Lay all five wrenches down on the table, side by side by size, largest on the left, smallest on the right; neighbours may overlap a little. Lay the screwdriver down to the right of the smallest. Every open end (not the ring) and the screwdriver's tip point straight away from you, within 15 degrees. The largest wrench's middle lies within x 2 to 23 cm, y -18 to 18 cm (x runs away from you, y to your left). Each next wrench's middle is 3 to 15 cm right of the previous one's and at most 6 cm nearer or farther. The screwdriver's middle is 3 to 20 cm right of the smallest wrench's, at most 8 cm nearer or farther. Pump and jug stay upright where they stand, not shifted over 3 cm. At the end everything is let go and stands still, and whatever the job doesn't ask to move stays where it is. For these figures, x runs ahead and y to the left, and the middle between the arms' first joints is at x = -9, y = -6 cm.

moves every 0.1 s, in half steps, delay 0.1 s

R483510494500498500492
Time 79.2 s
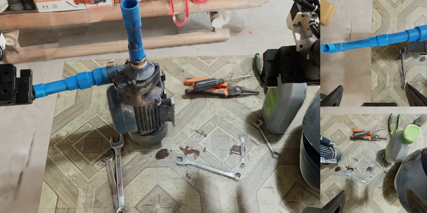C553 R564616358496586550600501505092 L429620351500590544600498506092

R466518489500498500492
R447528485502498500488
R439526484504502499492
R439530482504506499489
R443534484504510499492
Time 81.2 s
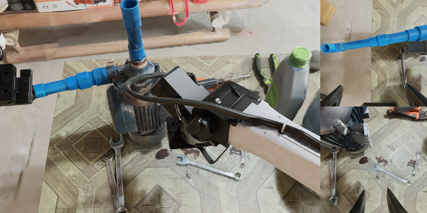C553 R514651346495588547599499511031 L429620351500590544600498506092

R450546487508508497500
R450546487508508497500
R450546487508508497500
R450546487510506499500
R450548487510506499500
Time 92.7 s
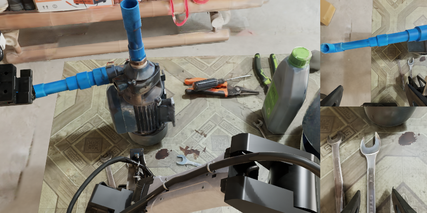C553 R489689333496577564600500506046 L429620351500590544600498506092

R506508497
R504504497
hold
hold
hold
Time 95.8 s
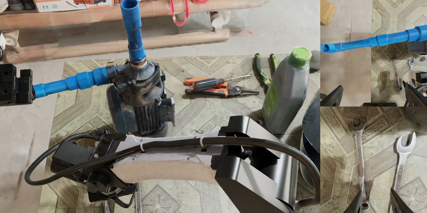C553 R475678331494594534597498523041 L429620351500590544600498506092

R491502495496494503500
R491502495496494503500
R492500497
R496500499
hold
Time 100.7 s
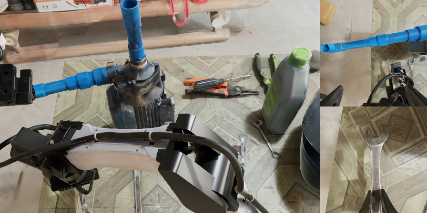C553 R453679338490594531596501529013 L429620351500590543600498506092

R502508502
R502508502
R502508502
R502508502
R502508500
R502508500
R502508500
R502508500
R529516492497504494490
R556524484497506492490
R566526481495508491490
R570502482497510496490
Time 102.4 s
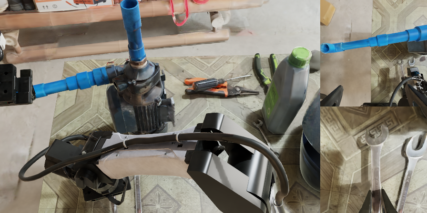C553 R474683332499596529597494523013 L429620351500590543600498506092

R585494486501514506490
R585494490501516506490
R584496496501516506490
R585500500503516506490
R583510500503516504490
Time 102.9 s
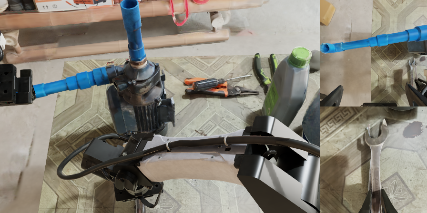C553 R491682331500595530599496515013 L429620351500590543600498506092

R574514498502514502490
R556516498502512502490
R540524496500508502490
R528528498500506500490
R525532494500506498490
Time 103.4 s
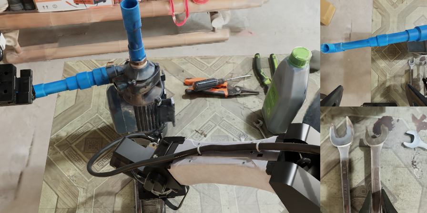C553 R503685332500595532600497507013 L429620351500590543600498506092

R523530495
R521528493
R522524495
R512518498500504500490
R504514501500504502490
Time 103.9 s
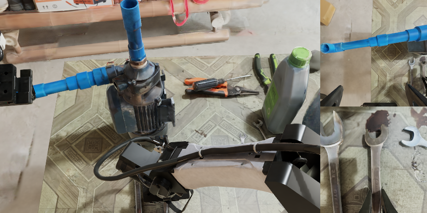C553 R505688332500595532600498506013 L429620351500590543600498506092

R498512502501502504490
R502512500
R508514497
R509516493
R509516493
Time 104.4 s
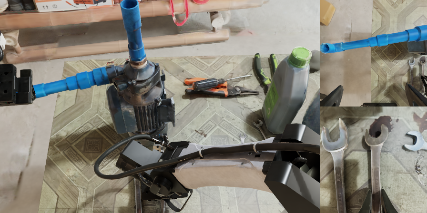C553 R503688334497594534600501505013 L429620351500590543600498506092

R509516493
R509516493497502496532
R509514493497502496532
R507510493498502498522
R505508495
R503506495
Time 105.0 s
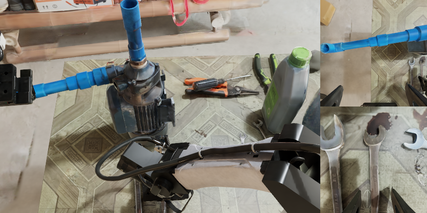C553 R504689333498594533600500505044 L429620351500590543600498506092

R502502498
hold
hold
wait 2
R487464506503500506500
R472430514508500513500
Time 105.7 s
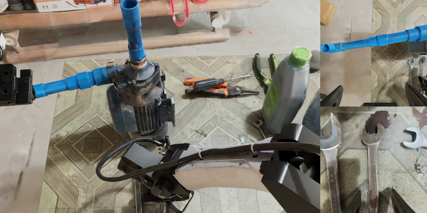C553 R505690333500595533600499505044 L429620351500590543600498506092

R470400518508498515500
R471378522510494517500
R488396518506486511500
R498418516503476508500
R518452512496464499500
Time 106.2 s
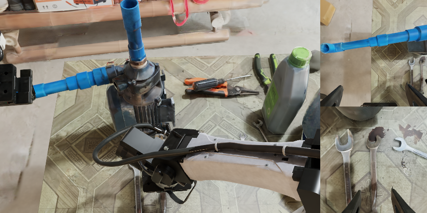C553 R506676334498594533600500507044 L429620351500590543600498506092

R529472504491452495500
R535480503491444495500
R536486501491438495500
R540490498491436493495
R540488498491434495495
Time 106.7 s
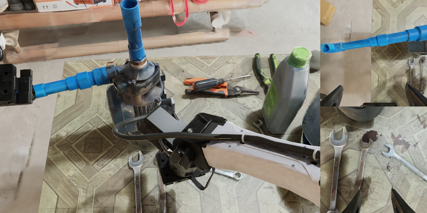C553 R514673337495596527595496532043 L429620351500590543600498506092

R539484503492432497495
R537482505494430501500
R530476512498430502500
R525466519501428506500
R525474523499428506500
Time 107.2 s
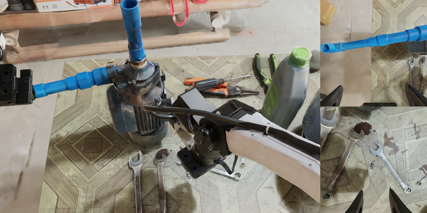C553 R526672340492598519579495560038 L429620351500590543600498506092

R523478531497428506500
R521482533499428508500
R523486533499430508500
R509482523503444510500
R501482522506450511500
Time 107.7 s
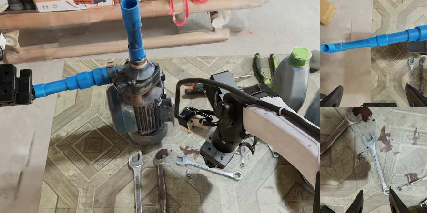C553 R535673345487599510555499583038 L429620351500590543600498506092

R501484522506454511500
R498494516503464510500
R491498509503472508500
R486500504503480510500
R486504504503486508500
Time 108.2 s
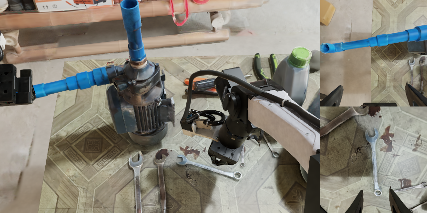C553 R537674347484598508540499592038 L429620351500590543600498506092

R490510497499490508500
R491514491497492506500
R491516491497492506500
R489510495497492508500
R489504495497494508500
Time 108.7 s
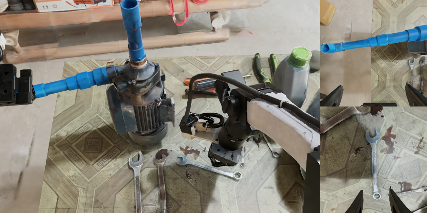C553 R537676347484598507538499592038 L429620351500590543600498506092

R490500497499494508500
R490498497499494508500
R490498497499494508500
R490498497499496508500
R492498499501496506500
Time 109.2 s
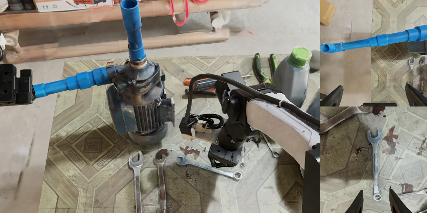C553 R536677346483598506537500593038 L429620351500590543600498506092

R494498499
hold
hold
hold
hold
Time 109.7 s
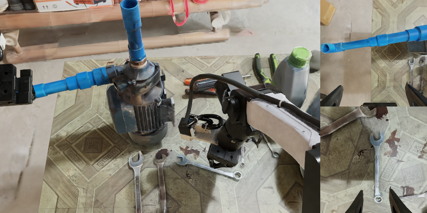C553 R535677346480598506535502594038 L429620351500590543600498506092

hold
R499524504
R495550509
R490570503496498499500
R485580496492498497500
R487566494492498497500
R489552491494500497500
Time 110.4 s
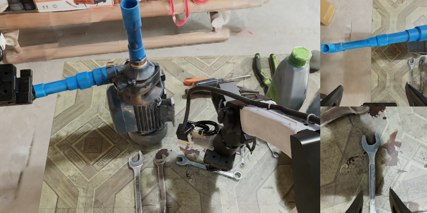C553 R534689349480598508534500594038 L429620351500590543600498506092

R493530493
R495516493
R497512492
R497512492
R497512492496500499462
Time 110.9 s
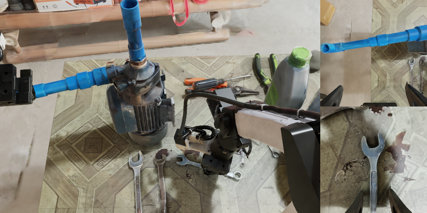C553 R533691349480598508534500594038 L429620351500590543600498506092

R497512492496500499462
R503512495495502497487
R505512495495502495489
R505512495495502495489
R505512495497502494489
R503476510504502497490
R502442526510504499490
R504426516510504499490
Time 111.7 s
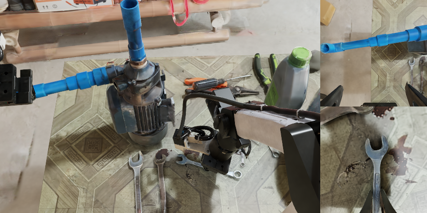C553 R532691348479598506534502594011 L429620351500590543600498506092

R504414514512504500490
R504428512510504501490
R502450512508504499490
R501468510506504499490
R502470512506504499490
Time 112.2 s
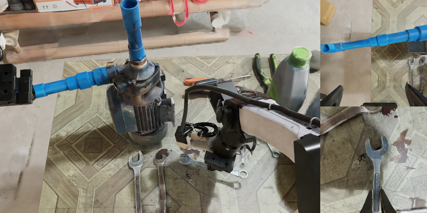C553 R534684344481598503535504594011 L429620351500590543600498506092

R500470516508502501490
R499470518510502501490
R499470520510502501490
R499470520510502501490
R499470520510502501490
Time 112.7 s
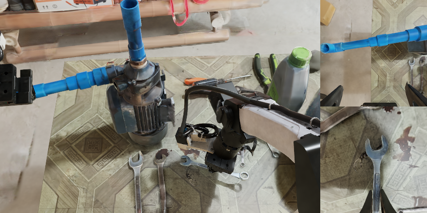C553 R534684344481598502535505594011 L429620351500590543600498506092

R499474518510502501490
R500482512506502501490
R501492506
hold
hold
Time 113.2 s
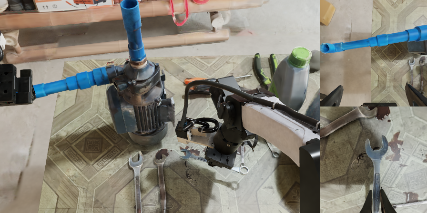C553 R534680346481598506536501593011 L429620351500590543600498506092

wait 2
R497510482496508499490
R495520462494518497490
R490522455493532495490
R483522454493540495490
R483518462495550495490
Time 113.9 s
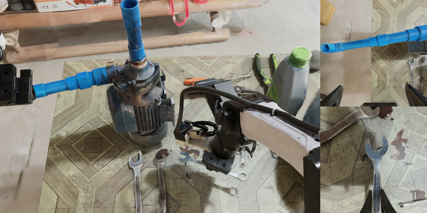C553 R531680342483598507545501589011 L429620351500590543600498506092

R485516466495554495490
R487516467495558493490
R490518471495558493490
R492518473497560492490
R494518475497560492490
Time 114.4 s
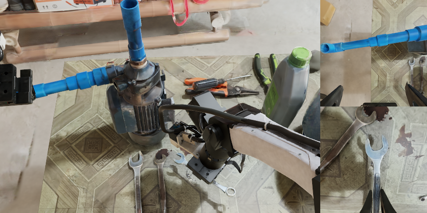C553 R526680338487599510568501573011 L429620351500590543600498506092

R492524475497560490490
R493530477494560489490
R493530481497560490490
R492526485499560490490
R492522489501560494490
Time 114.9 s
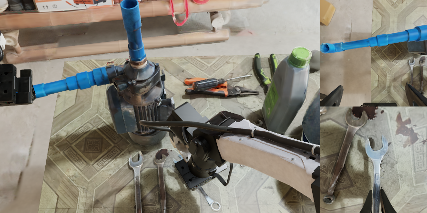C553 R522681334495599513590499544011 L429620351500590543600498506092

R493520493503560495490
R501530490503554494490
R508540485501548492490
R514540486499534492490
R518546485499526492490
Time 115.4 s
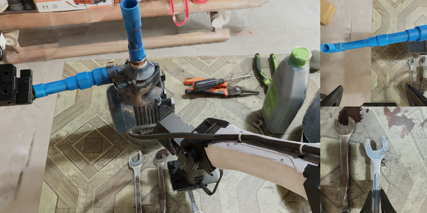C553 R519684333498599515599499515011 L429620351500590543600498506092

R515546490501518494490
R515546490501514494490
R516544488499510492490
R515536492499508492490
R509528495501504494490
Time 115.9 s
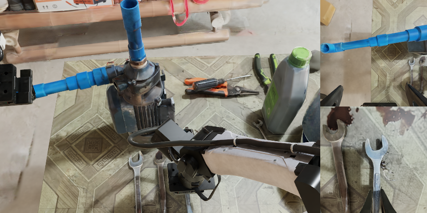C553 R518688333497598518600502505011 L429620351500590543600498506092

R508524499501502496490
R510524497
R513526492499500492490
R517526490499500492490
R517524490499500490490
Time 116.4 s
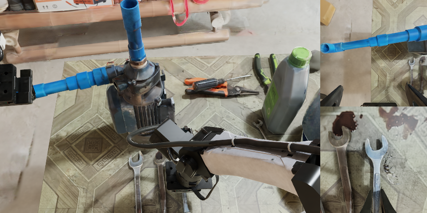C553 R516687335495598521600504504011 L429620351500590543600498506092

R518526487497500490490
R519524489497500490532
R515520492499500492532
R509512495499500494521
R505508495
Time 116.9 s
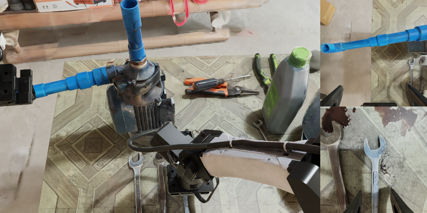C553 R518690334498598520600501504042 L429620351500590543600498506092

R504504497
hold
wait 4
R489466510505500505500
R479432521510500511500
R484400529512500512500
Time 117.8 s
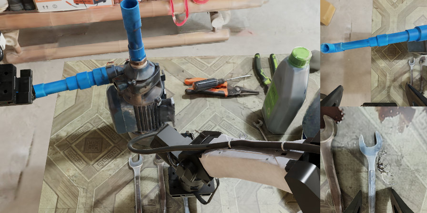C553 R520689332502598517600498504042 L429620351500590543600498506092

R487378540516502514500
R516400542513500506500
R537426547510496499500
R556454551507492493500
R560464552507486491500
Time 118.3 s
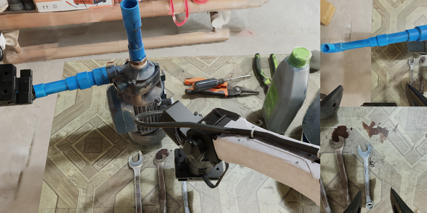C553 R525676338502598520600497501042 L429620351500590543600498506092

R564470554507482489494
R564470554507480489494
R564472556507480489494
R567476557507478489500
R567478557504478487495
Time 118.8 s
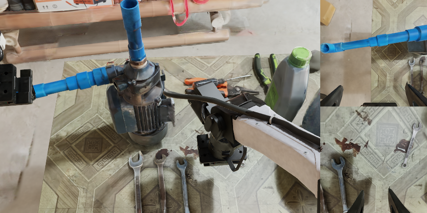C553 R540674346509598520599490505034 L429620351500590543600498506092

R567478557505478489500
R569476557507478489495
R571474557509478489500
R571476557509478489500
R571476557509476489500
